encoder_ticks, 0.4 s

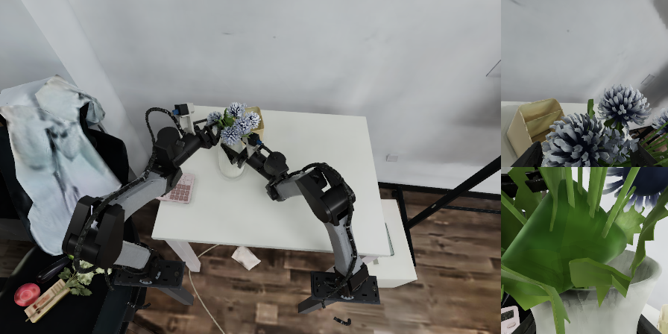R joints 39 127 63 78 -18 5, 408 88 189, 52 82 23, 84 -54 0, 69. L joints -17 81 44 36 17 -32, 412 134 271, 83 -56 -2, -46 -71 53, 72. Camera -161 -5 965, 52 2 -86, 7 -100 2
2495,3496,2767,2935,1845,2100,69,1857,2968,2548,2454,2245,1684,72

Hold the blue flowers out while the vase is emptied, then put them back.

2495,3493,2760,2944,1846,2105,29,1849,2991,2566,2462,2224,1682,72
